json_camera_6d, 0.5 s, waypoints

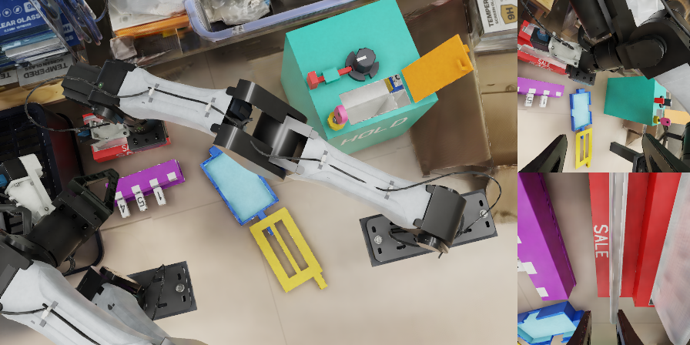R -196 -75 1103, 6 20 98, -24 -95 21, 24. L -228 23 853, 36 -59 72, 58 -47 -67, 71. Camera 1157, 0 -17 -99
{"right": {"position": [-0.196, -0.075, 1.103], "rotation": [-0.969, 0.249, 0.005, -0.242, -0.948, 0.206], "gripper": 0.024}, "left": {"position": [-0.228, 0.023, 0.853], "rotation": [-0.732, -0.660, -0.169, 0.577, -0.468, -0.669], "gripper": 0.071}}

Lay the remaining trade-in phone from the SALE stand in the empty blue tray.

{"right": {"position": [-0.165, -0.083, 1.025], "rotation": [-0.999, 0.032, -0.041, -0.044, -0.945, 0.323], "gripper": 0.025}, "left": {"position": [-0.257, 0.001, 0.864], "rotation": [-0.852, -0.522, -0.032, 0.450, -0.701, -0.554], "gripper": 0.035}}
